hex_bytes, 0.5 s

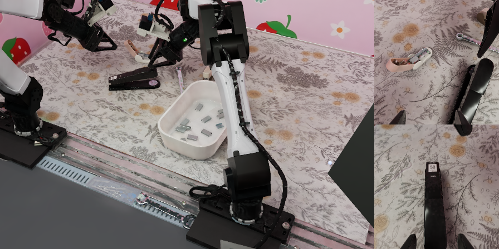R -110 704 1021, -75 66 -1, -2 -1 100, 42. L -238 669 1064, 67 66 35, 49 -3 -87, 50. Camera 795, -1 69 73, 100 2 0

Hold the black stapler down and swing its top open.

60683186981E9668236347DE9D29AD5DD86F9B579F
